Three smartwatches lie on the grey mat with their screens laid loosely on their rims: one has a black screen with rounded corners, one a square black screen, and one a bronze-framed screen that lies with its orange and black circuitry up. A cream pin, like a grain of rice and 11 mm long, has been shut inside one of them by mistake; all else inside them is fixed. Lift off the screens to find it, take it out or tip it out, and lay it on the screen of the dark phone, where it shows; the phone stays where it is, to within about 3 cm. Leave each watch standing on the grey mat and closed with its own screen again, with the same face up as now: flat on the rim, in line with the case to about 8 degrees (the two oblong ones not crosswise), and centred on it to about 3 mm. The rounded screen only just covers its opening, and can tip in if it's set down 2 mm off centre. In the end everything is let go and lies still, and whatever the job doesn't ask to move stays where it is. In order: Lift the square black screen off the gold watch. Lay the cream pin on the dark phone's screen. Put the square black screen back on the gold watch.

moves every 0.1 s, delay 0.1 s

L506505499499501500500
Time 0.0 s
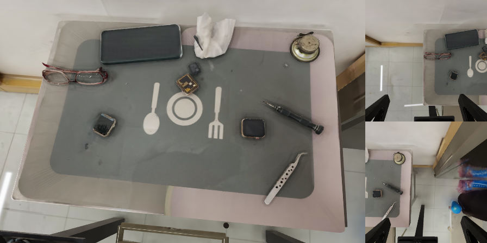C573 R598552280501589545600501495095 L420553295505589545600498492095

L513510497497502501500
L522520495495504502492
L527525493494505502492
L522522493495503502500
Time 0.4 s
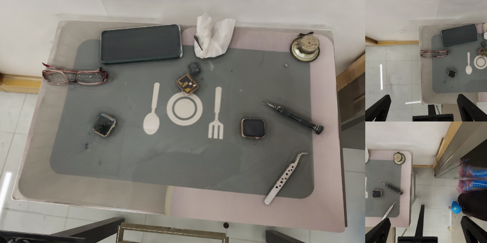C573 R598552280501589545600501495095 L426558295507591541599498487089

L519522493496502503487
L520525494496502503487
L523530493495503503493
L515520496497501503500
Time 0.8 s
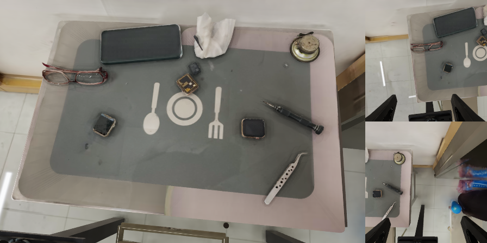C573 R598552280501589545600501495095 L434568292507594533598499481075

L514520497497501503487
L515524498496502503487
L520534495493504503493
L514526497495502503500
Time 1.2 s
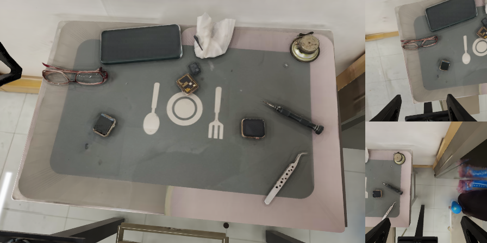C573 R598552280501589545600501495095 L440576291507596527597500476063

L513527498495502503487
L514530498495502503487
L518538496493504504493
L513529497494503503500
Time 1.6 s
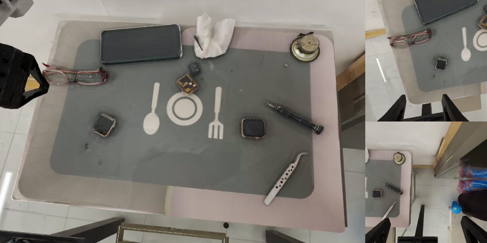C573 R598552280501589545600501495095 L445585289506598521596500471050

L511528498495502503493
L512530498495503503493
L515539496492505504500
L511531496493503503500
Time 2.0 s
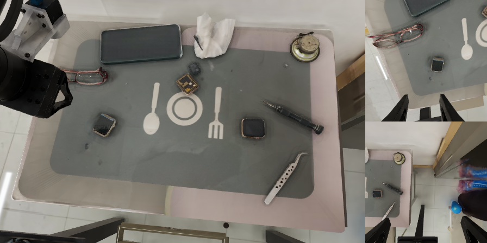C573 R598552280501589545600501495095 L450595288505599514594501466044

L509531497494503503500
L509530497495503502500
L511534495493505503500
L508529495494504503500
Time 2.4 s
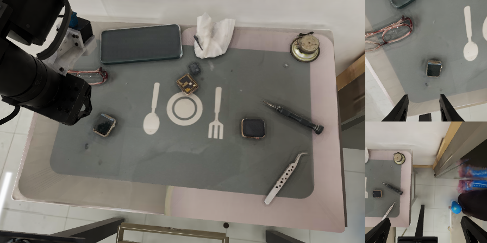C573 R598552280501589545600501495095 L453606288502600508593501462044

L506524496495503502500
L504520496496503501500
L503519495495503501500
L503518494495503502500
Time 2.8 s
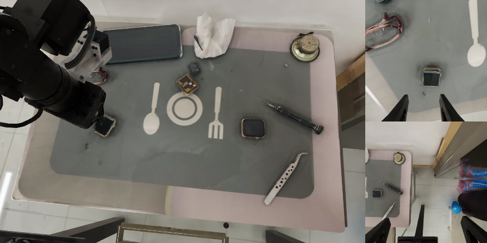C573 R598552280501589545600501495095 L455613288501600505592501460044

L502515494495503502500
L502512493496503501500
L501511492496503501500
L501511491496503501500
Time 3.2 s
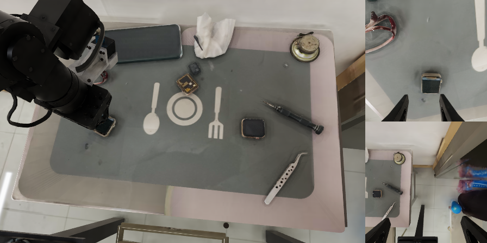C573 R598552280501589545600501495095 L456617289501600503591501459044

L502512491496503502500
L502512491495502502500
L501509492496502501500
L500506492496501501500
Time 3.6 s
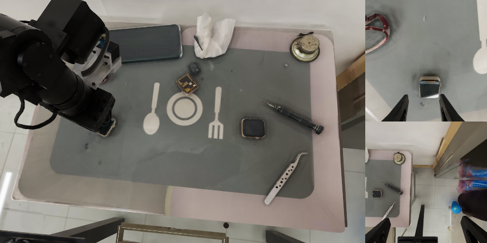C573 R598552280501589545600501495095 L457619288500600503591501458044

L499504492496501501500
L499503492496501501500
L499503492496501501500
L499503492496501501500
L499503492496501501500
L499502492497501501500
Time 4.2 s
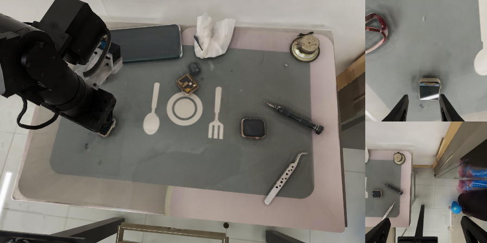C573 R598552280501589545600501495095 L457620288500600502591501458044

L499502494
L499501496
L499500498
hold
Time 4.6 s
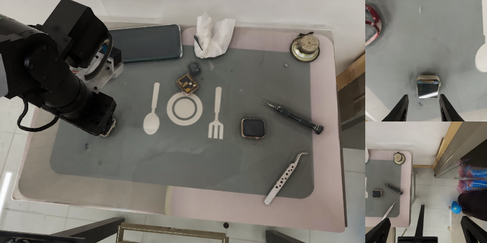C573 R598552280501589545600501495095 L457621287500600500590500457044

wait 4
L501501500
L502504500
L503506500
L503508501
L504507502
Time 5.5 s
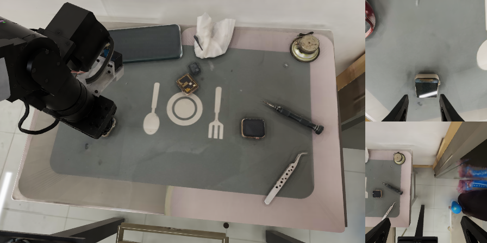C573 R598552280501589545600501495095 L457622285499600499590500456044

L503507503
L503505504
L503504504
L503503503
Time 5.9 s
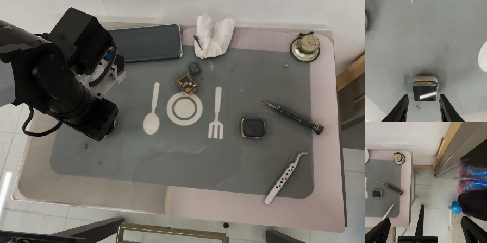C573 R598552280501589545600501495095 L457623285499600499590500456044

L502503503
L502503503
L502503503
L501503502
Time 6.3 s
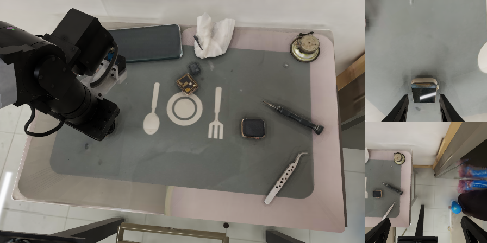C573 R598552280501589545600501495095 L457624285499600499590500456044

L501502502
hold
hold
hold
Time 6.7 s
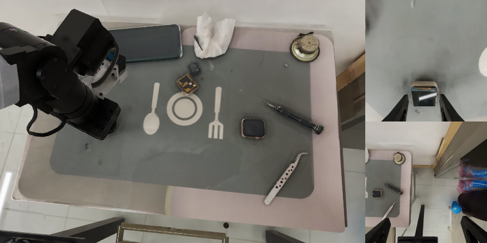C573 R598552280501589545600501495095 L458624286500600500590500457044

hold
hold
L500500500500500500481
L500500500500500500481
L500500500500500500490
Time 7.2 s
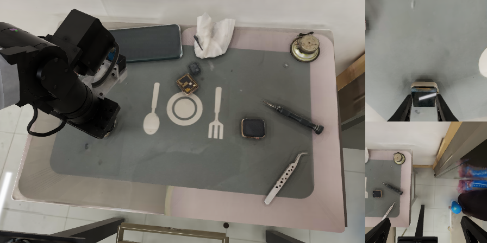C573 R598552280501589545600501495095 L458624286500600500590500457032

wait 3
L500497500500500500506
L500494500
L500490500
L500488500
L498483496
L497479494
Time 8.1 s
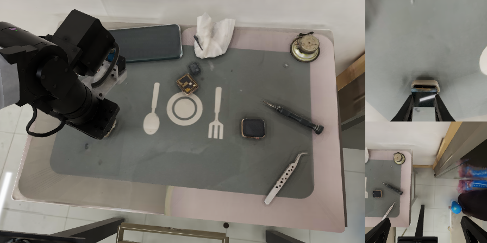C573 R598552280501589545600501495095 L457624285499600498590500457030

L495479491
L495482489
L494487487
L493492485
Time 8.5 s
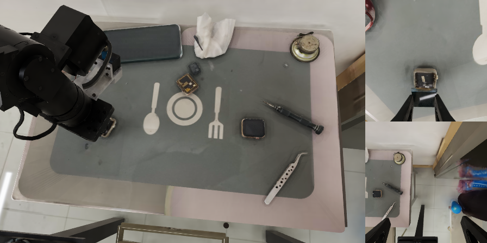C573 R598552280501589545600501495095 L456620283500600500590500457030

L493493487
L495493491
L496493492
L496494492
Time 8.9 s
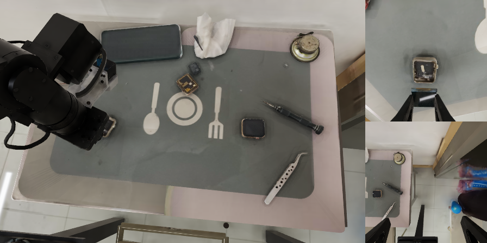C573 R598552280501589545600501495095 L455619280499600499590500457030

L495494491
L496494493
L497494496
L498494497
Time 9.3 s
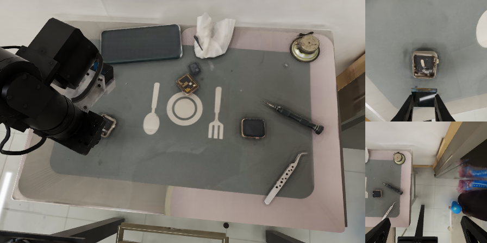C573 R598552280501589545600501495095 L454619278499600499590500457030

L499495498
L499495498
L499495498
L499495498
L499497498
hold
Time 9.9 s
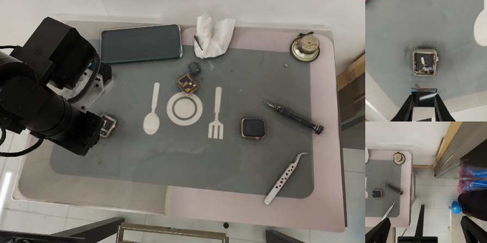C573 R598552280501589545600501495095 L454618278500600500590500457030

hold
hold
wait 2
L503499495
L507497489
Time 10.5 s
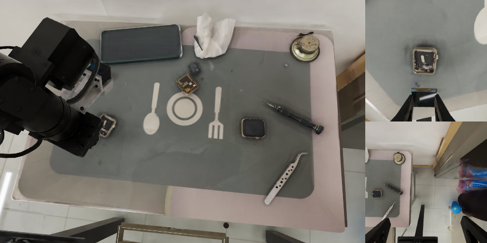C573 R598552280501589545600501495095 L454618277499600500590500457030

L510503483
L510508483
L508512485
L507513494501497500500
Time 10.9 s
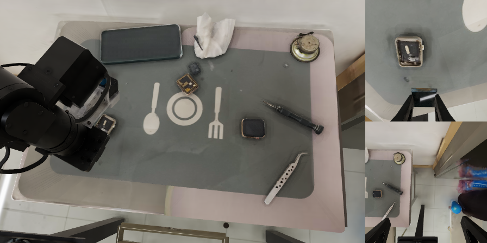C573 R598552280501589545600501495095 L456619271499600498589501455030

L506512501502497499500
L505512504502497498500
L504510504502498499500
L503510504
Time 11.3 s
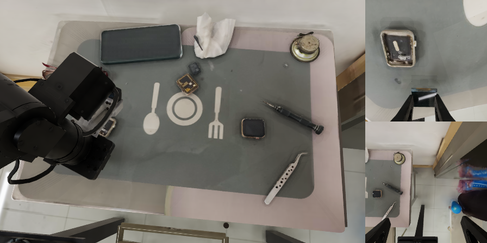C573 R598552280501589545600501495095 L457622269499600499590501457030

L503511504
L502510504
L502510503
L502508503
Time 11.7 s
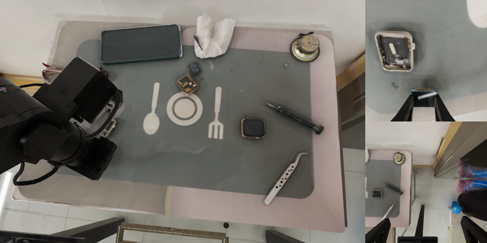C573 R598552280501589545600501495094 L457624269499600499591500457030

L502508503
L501507503
L501506503
L501506502
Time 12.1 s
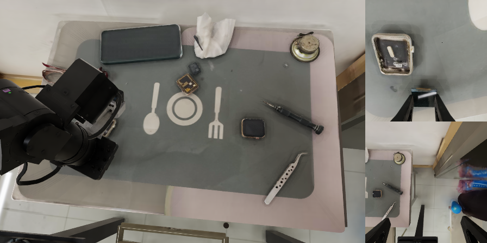C573 R598552280501589545600501495094 L458625269500600500591500458030

L501506502
L501506501
L501504501
L501503501
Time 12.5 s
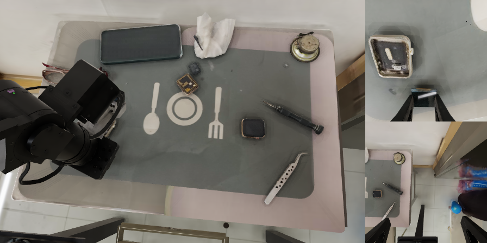C573 R598552280501589545600501495094 L458626269499600500591500458030

L500502501
L500502501
L500502501
hold
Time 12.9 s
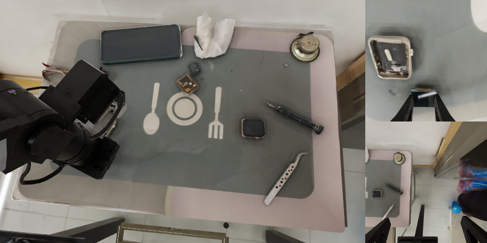C573 R598552280501589545600501495094 L458626270500600500591500458030

hold
hold
hold
L500500500500500500514
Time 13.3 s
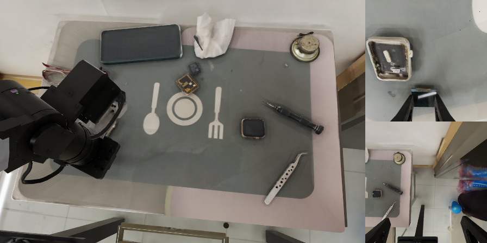C573 R598552280501589545600501495094 L458627270499600500591500458030

L500500500500500500514
L500500500500500500509
hold
L500496500
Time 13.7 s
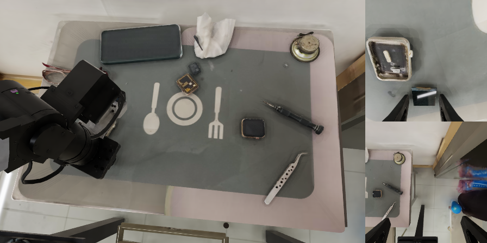C573 R598552280501589545600501495094 L458627270499600500591500458042

L500492500
L500487500
L500483501
L502477508501498499493
L503474514502496499493
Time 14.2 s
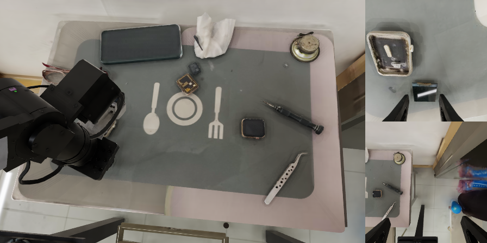C573 R598552280501589545600501495094 L458625269498600498591501458041

L503478525502493499475
L501484530501491499478
L498491530499491500488
L498495521499493500500
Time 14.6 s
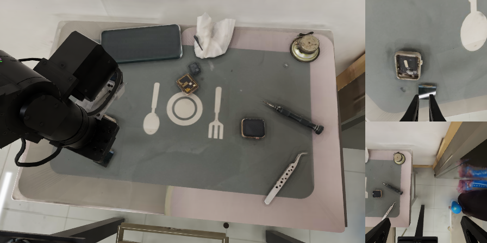C573 R598552280501589545600501495094 L459620277500600500593500463015

L499497517499495500500
L500497515500495500500
L500498516500495500500
L500498515500495500500
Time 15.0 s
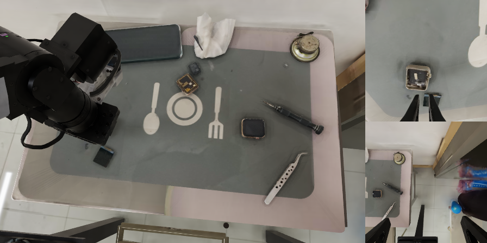C573 R598552280501589545600501495094 L459621282499600499594501467015

L500498515501495500500
L500497512501496500500
L499499510501497499500
L499501509501497499500
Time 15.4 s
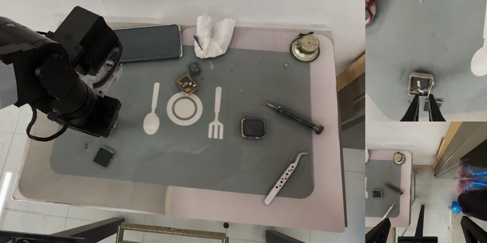C573 R598552280501589545600501495094 L459621284499600498595501470015

L499503510501497499500
L500502508
L500500507
L500498507
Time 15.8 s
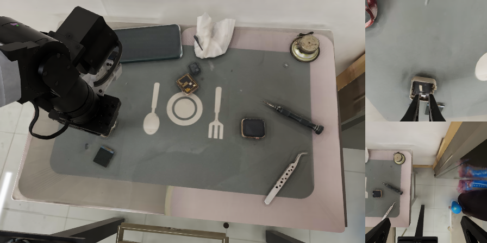C573 R598552280501589545600501495094 L458623285499600498596501471015

L500497506
L500497506
L500497505
L501498504
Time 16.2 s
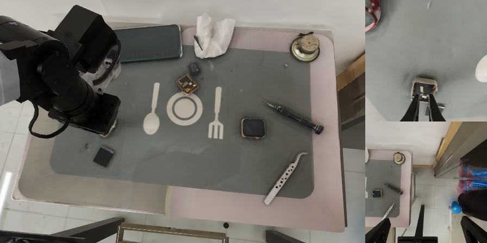C573 R598552280501589545600501495094 L458623286499600499596501472015

L500499502
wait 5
L499502500
L498505500
L498506500
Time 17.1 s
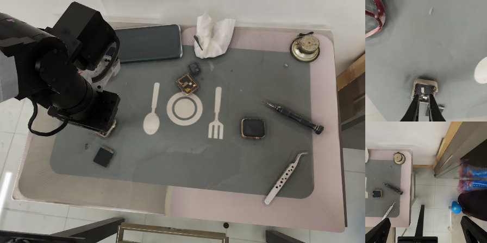C573 R598552280501589545600501495094 L458622287499600499596500473015

L498507499500502500500
L498508498
L498508496
L497508495
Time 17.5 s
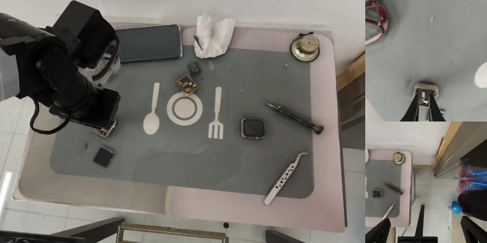C573 R598552280501589545600501495094 L458623288500600501596500473015

L497508494
L497507494
L497507493
L497507493
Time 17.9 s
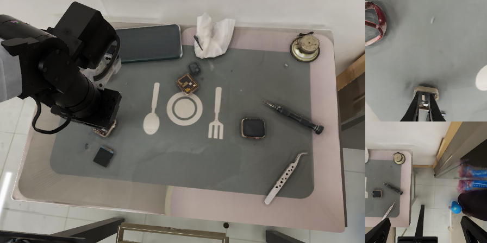C573 R598552280501589545600501495094 L459624288500600501596500473015

L497506493
L497506493
L497506493
L497505494
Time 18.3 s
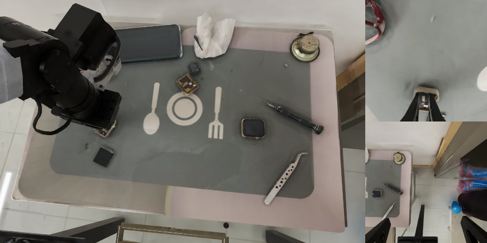C573 R598552280501589545600501495094 L458625288500600501596500473015

L498503496
L498503496
L498502496
L498502496
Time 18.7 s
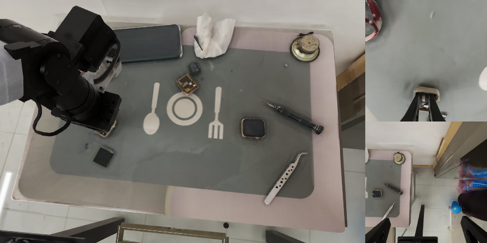C573 R598552280501589545600501495094 L458625288500600500596500472015

L498502496
L498502496
L498502496
L498502496
L498502496
L498502496
L498502496
L498502496
L498502497499500501495
L498502496499500501495
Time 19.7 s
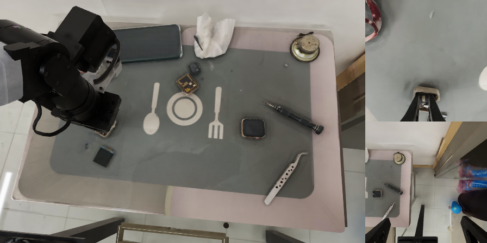C573 R598552280501589545600501495094 L458625288500600500596500472014

L498502496499500501495
L497502497499500502495
L496502497499500502495
L495502498499500503500
